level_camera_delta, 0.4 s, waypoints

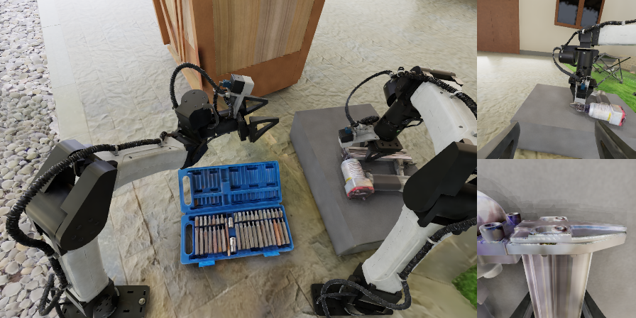R 401 523 372, -3 100 -6, -1 6 100, 38. L 91 393 405, 96 -10 26, 24 -12 -96, 75. Camera 684, 3 84 55, 100 -4 0

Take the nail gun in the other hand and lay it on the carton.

R502517510506501500462 L501501499500501500499
